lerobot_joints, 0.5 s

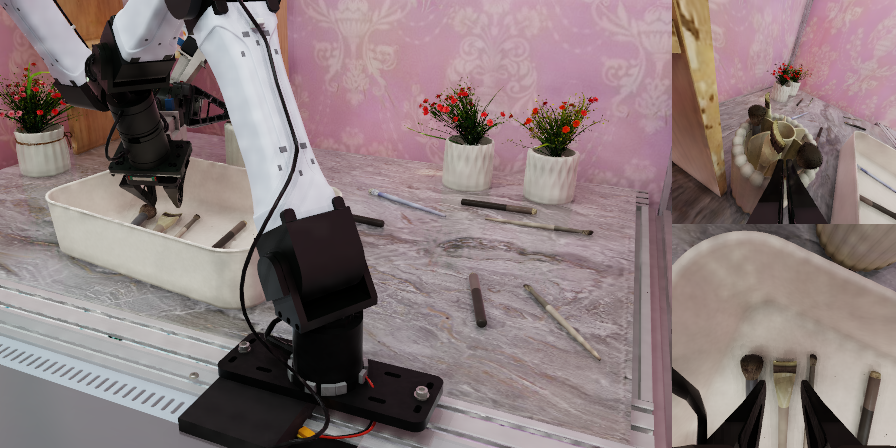R joints 62 121 87 -35 18 40, 272 86 44, 41 14 -90, 31 -95 0, 36. L joints -8 119 61 42 55 -4, 468 96 132, 42 -90 -16, -84 -45 30, 4. Camera -438 -509 378, 84 38 -39, 41 -91 0
{"right_j1.pos": 61.5, "right_j2.pos": 120.8, "right_j3.pos": 87.0, "right_j4.pos": -35.5, "right_j5.pos": 17.8, "right_j6.pos": 40.2, "right_grip.pos": 39, "left_j1.pos": -8.3, "left_j2.pos": 119.3, "left_j3.pos": 61.4, "left_j4.pos": 41.8, "left_j5.pos": 55.3, "left_j6.pos": -3.7, "left_grip.pos": 4}

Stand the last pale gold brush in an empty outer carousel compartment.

{"right_j1.pos": 61.6, "right_j2.pos": 123.7, "right_j3.pos": 84.4, "right_j4.pos": -30.6, "right_j5.pos": 18.6, "right_j6.pos": 42.1, "right_grip.pos": 39, "left_j1.pos": -8.3, "left_j2.pos": 120.2, "left_j3.pos": 61.5, "left_j4.pos": 39.2, "left_j5.pos": 55.3, "left_j6.pos": -3.5, "left_grip.pos": 5}
